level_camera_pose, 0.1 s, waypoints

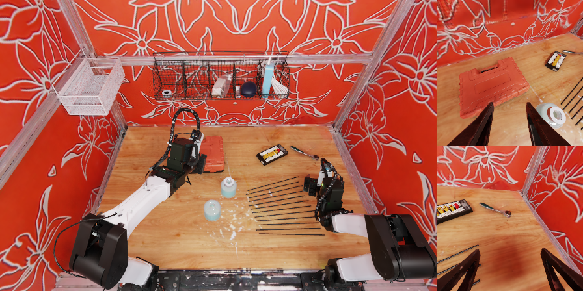R 418 786 494, 30 37 88, 95 -20 -25, 93. L -79 682 532, 28 55 79, 94 2 -35, 49. Camera 877, 0 76 65, 100 0 0
R605697374530537588595480475093 L480671383528555579594502465049

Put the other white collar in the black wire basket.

L489673374529550581594501466050
